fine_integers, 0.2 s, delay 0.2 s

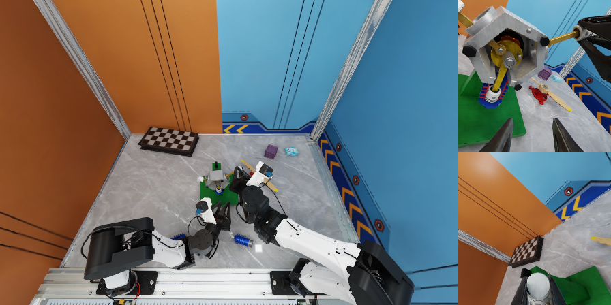R 328 -96 234, 97 21 -11, 6 -68 -73, 21. L 243 -36 125, 93 -37 -5, -30 -82 48, 43. Camera -54 -64 796, 64 1 -77, 0 -100 -1
32800,-9559,23411,-18584,5965,-15113,2137,24252,-3606,12517,19286,1223,16605,4316

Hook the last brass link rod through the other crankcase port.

32327,-7889,21520,-18557,6118,-15165,0,24253,-3605,12526,19284,1225,16605,4434
